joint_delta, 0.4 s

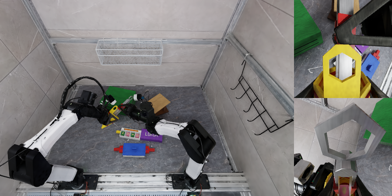R joints 43 100 55 39 -18 68, 344 83 225, 48 87 -10, 25 -24 -94, 26. L joints -15 79 67 -49 32 23, 298 134 199, 27 -62 -74, -75 -61 24, 67. Camera -138 -54 877, 65 -1 -76, -1 -100 1

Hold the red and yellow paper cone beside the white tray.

R500502498501500500494 L500500500500500500489
